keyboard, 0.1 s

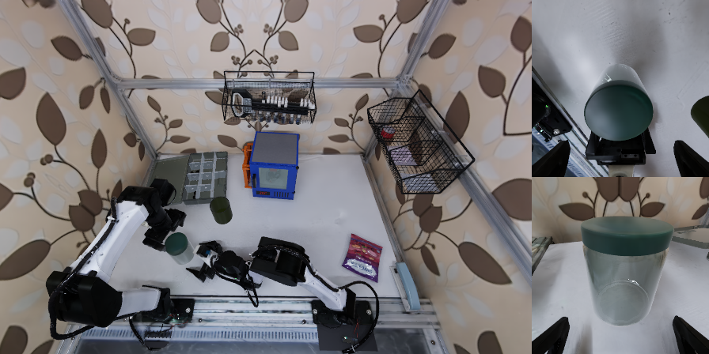R -278 859 303, -94 14 32, 33 0 95, 94. L -338 738 332, 0 100 -1, 36 1 93, 93. Camera 895, -1 78 63, 100 2 0

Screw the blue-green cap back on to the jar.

R> f1
